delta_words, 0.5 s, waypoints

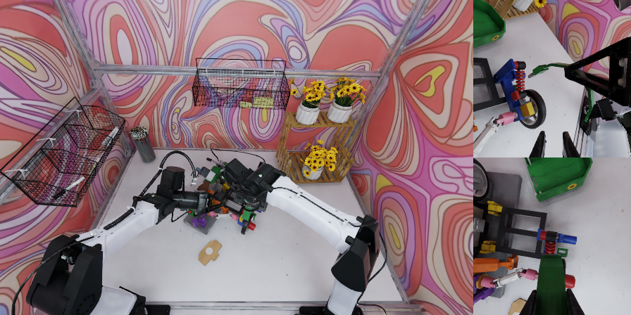R 68 616 400, 8 88 46, 94 9 -33, 23. L -39 623 386, 93 34 13, 34 -71 -61, 14. Camera 818, 2 72 70, 100 -2 0

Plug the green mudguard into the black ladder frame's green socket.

R right 8 down 36 near 6 tipaway 2 cw 9 tipright 5 close 23 L left 14 down 30 away 24 tipnear 8 ccw 12 tipleft 22 open 2
